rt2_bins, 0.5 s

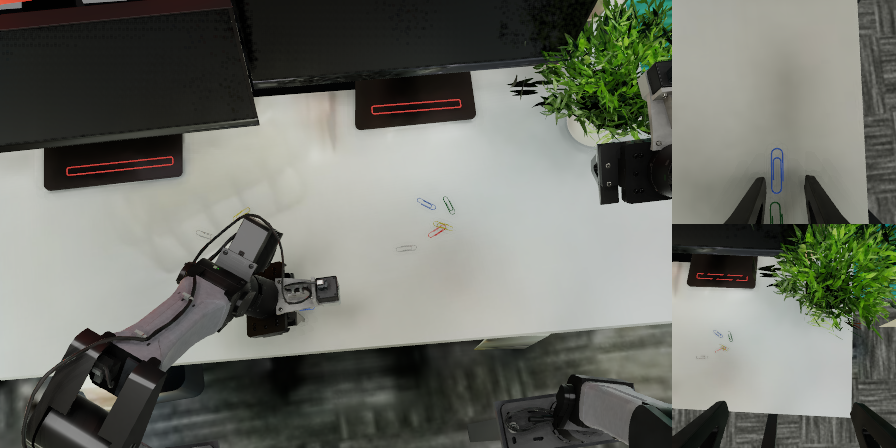R 281 -361 321, 48 -2 -88, -2 -100 2, 92. L 216 69 19, -6 -48 -88, -100 6 4, 30. Camera 4 37 1120, 29 -4 -95, -13 -99 0

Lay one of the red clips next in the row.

0 128 128 128 128 128 128 0 140 141 139 129 129 204 172
